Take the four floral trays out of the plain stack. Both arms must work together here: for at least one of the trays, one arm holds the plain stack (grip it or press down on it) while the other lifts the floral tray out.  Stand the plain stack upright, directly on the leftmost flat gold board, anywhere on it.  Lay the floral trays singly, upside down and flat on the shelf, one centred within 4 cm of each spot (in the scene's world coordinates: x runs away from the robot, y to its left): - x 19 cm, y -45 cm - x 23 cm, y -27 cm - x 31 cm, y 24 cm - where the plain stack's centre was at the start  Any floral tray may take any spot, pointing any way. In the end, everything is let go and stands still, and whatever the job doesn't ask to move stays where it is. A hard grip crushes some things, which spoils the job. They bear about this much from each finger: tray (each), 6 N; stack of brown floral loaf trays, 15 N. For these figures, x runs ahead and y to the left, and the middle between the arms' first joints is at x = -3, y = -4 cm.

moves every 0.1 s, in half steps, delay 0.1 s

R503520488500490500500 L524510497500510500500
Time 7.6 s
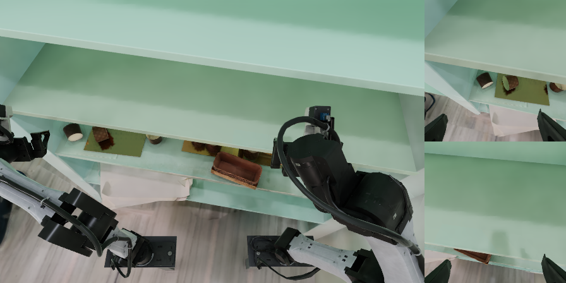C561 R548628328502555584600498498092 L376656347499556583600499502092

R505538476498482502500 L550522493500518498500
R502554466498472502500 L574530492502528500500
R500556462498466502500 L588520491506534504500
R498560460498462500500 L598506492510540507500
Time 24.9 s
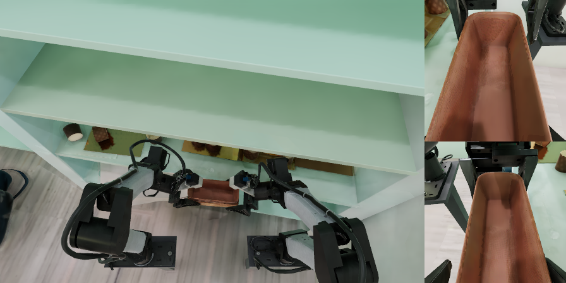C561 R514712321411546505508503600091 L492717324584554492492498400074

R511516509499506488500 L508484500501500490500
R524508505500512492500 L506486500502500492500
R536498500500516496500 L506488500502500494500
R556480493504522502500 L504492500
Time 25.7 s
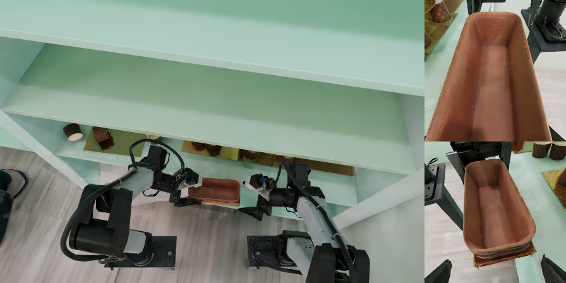C561 R526709319415548520528510595091 L493715324586550493492499400074

R507460490493520514500
R496460492481522515500
R493466490463528518500
R493472490453532521500
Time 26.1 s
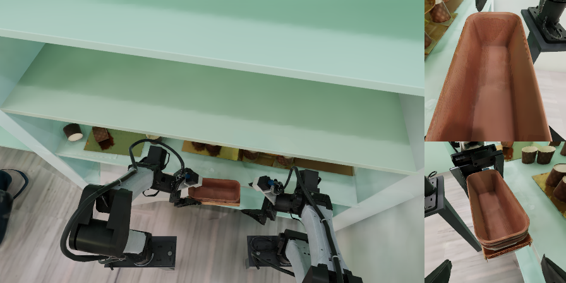C561 R528704317415544527537515592091 L493715324586550493493499400074

R491476490449534521500
R492480494447534523500
R492486494445534521500
R494490498443536521500
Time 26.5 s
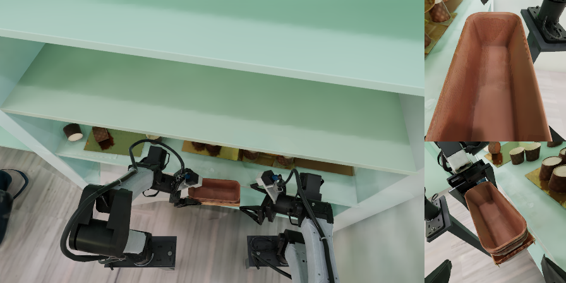C561 R528699316416543533549534580091 L493715324586550493493499400074

R496494500443536519500
R498496502441538520500
R500496504443538517500
R500490506445538517500 L502494502506498506500
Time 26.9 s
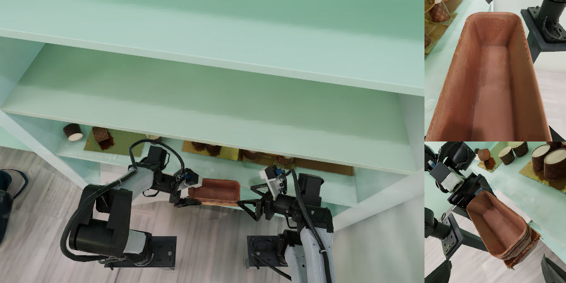C561 R527697316417542536556556561091 L493715324586550493493499400074

R500486508445538517500 L504488502513494509500
R499478510449538517500 L506480502521488517500
R499472512451540517500 L506480502523482523500
R497470510451540517500 L506482502524476529500
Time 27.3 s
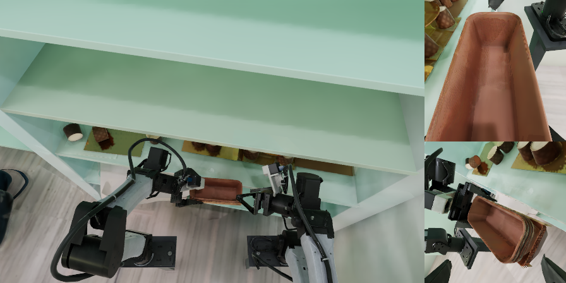C561 R526694317419545538558573536091 L494711324585553501494511401074

R498470508451542517500 L504486506522472531500
R496472508451542517500 L502490508524468531500
R496472508453542519500 L499492514526464529500
R497476510453544519500 L495492514530460528500
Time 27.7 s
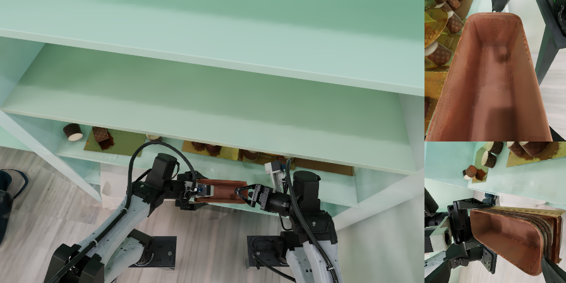C561 R524690317421547540555583510091 L498706322578561516497529404074

R499478510453544519500 L493492518532458526500
R499484510453544519500 L489490523534456526500
R497488512455546519500 L484488527536454526500
R497494512457546519500 L480484527539452524500
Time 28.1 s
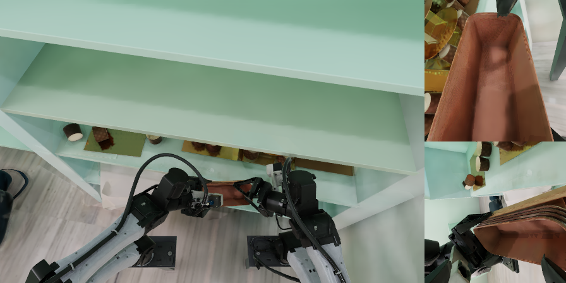C561 R522687316423550541546587481091 L501703319569563535503546411074

R499498514459546517500 L476482528541452522500
R505498516471540514500 L472486532533458516500
R505500518475536512500 L468484534531460514500
R505504516479532511500 L472482530529462512500
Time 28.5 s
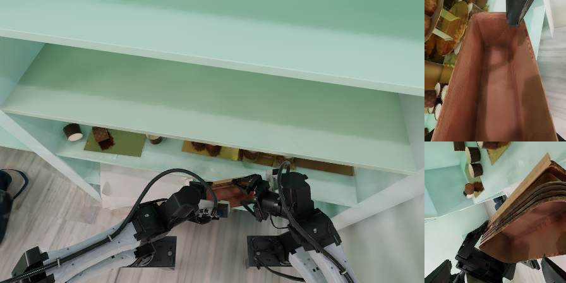C561 R520687316426552543535584459091 L502701318559562552507560421074

R503510514477530509500 L477478521531466512500
R505512512480526507500 L477482523527470508500
R505516512480526507500 L475480524527470508500
R503520514478526507500 L477480521527470510500
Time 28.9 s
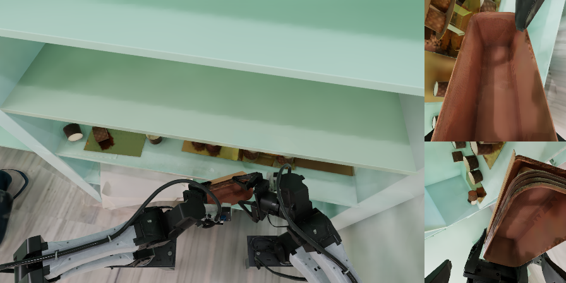C561 R519687317427552545525581447091 L501699318552557564511570429074

R505522512482522505500 L481484519521474509500
R507524510486516501500 L479486523516476505500
R506526508490512497500 L481486523512480503500
R506526506494508496500 L485488519510486503500
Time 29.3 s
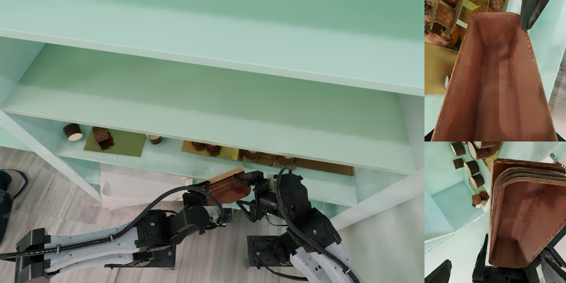C561 R519686318428551547518579441091 L500698318547553571513575435074

R506524506494508496500 L489490515508488504500
R506524506496506496500 L491492513506488504500
R506518504496506496500 L493490510506490502500
R504510504 L494490508504494500500
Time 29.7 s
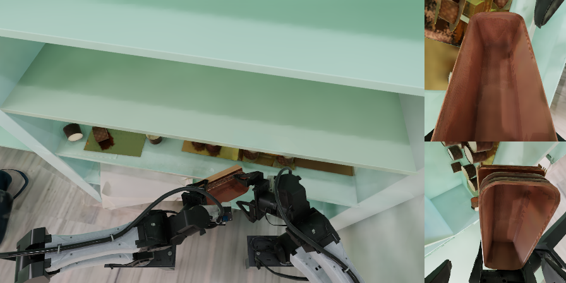C561 R519688318430553548517577439091 L499697320543552574515577437074

R502504502 L498488506
R500504500 L502490504
L502492502
L502492502
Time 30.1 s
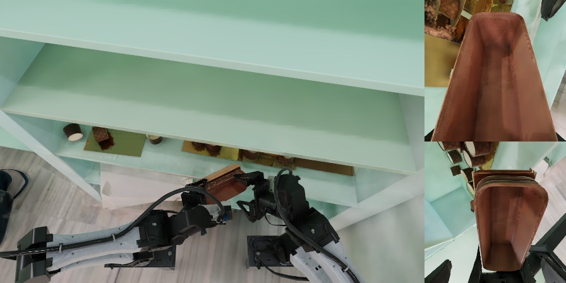C561 R520689319431554548517577438091 L498697320541552575515577438074

L502494502
L502494502
hold
hold
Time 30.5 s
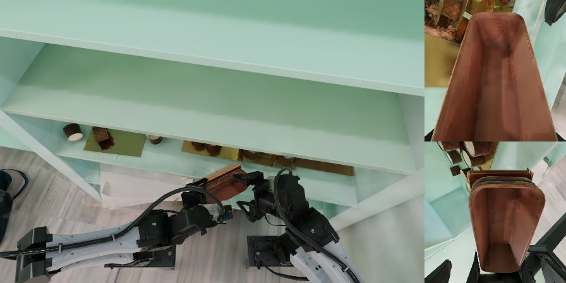C561 R520689319431554548517577438091 L499697320542551575516577439074

hold
hold
L504496498
L508488498500500502500
L512480497
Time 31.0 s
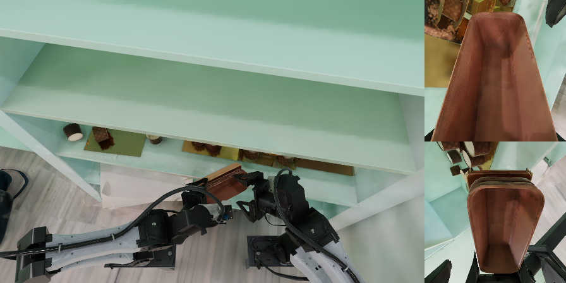C561 R520689319431554548517577438091 L499696320542551575516577439074

L512476497500496502500
L512480493
L513482491
L511486489
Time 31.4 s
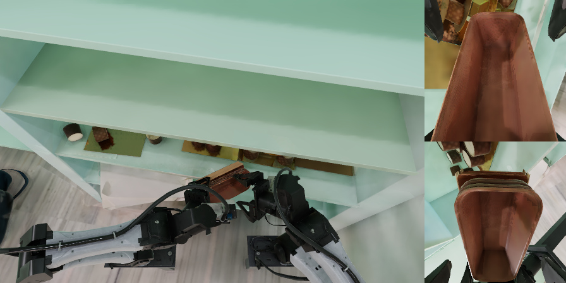C561 R520689319431554548517577438091 L501693320540553575513578438074

L511484489500496496500
L509486489500496496500
L510488491500496496500
L504494494502496496500
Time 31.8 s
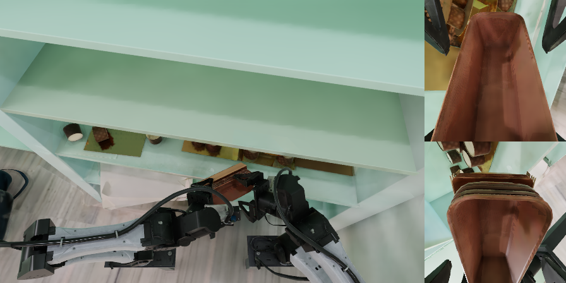C561 R520689319431554548517577438091 L502691318541553574513577438074

L502498498502494496500
hold
hold
hold
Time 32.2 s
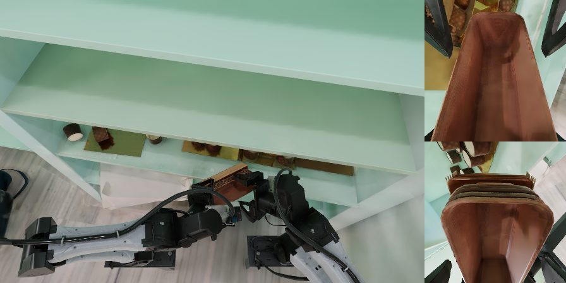C561 R520689319431554548517577438091 L503690318540553575514577438074

hold
hold
hold
hold
